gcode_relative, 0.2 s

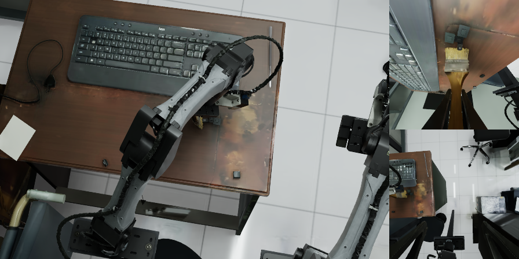R 275 -280 311, 45 -1 -89, -3 -100 -1, 93. L 342 97 101, -7 34 -94, -97 -23 -1, 21. Camera -141 7 1467, 30 5 -95, 17 -99 0

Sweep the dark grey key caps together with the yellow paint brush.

T2 G91 G1 X-1.3 Y13.7 Z18.9 A-1.2 B-2.9 C0.2 S0.0
